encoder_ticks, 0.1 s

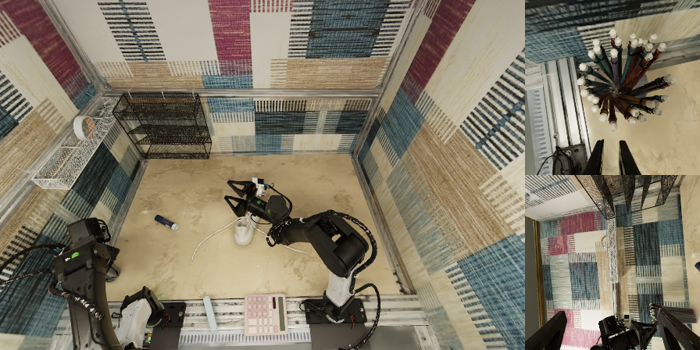R joints 39 103 44 72 -23 104, 337 48 244, 46 87 19, -6 25 -97, 85. L joints 30 44 51 -72 -23 -41, 107 441 182, 13 53 -84, 97 -23 0, 15. Camera -113 -64 884, 63 -1 -78, -2 -100 -1
2491,3220,2552,2864,1786,3232,85,2392,2546,2624,1226,1790,1576,15

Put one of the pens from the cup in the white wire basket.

2491,3220,2552,2864,1786,3232,85,2421,2570,2609,1266,1792,1582,15
